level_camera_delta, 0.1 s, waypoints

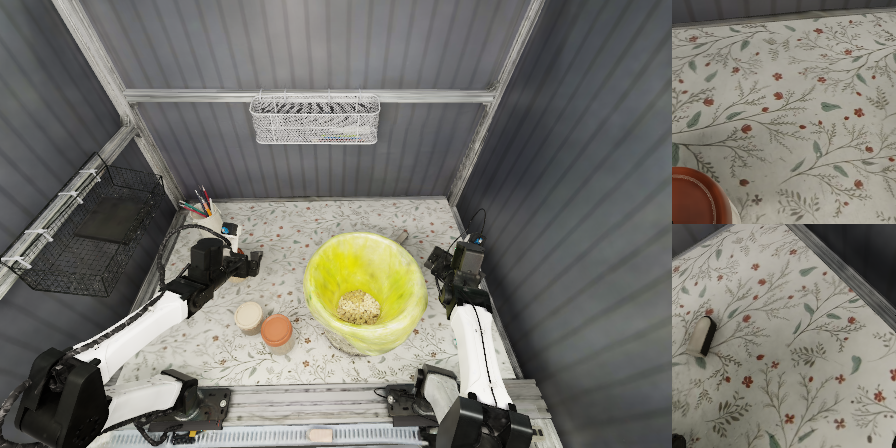R 328 687 440, 28 60 75, 85 20 -49, 94. L -272 702 486, 20 52 83, 98 -5 -21, 94. Camera 883, 0 76 65, 100 0 0

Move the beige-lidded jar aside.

L509505428448455470500
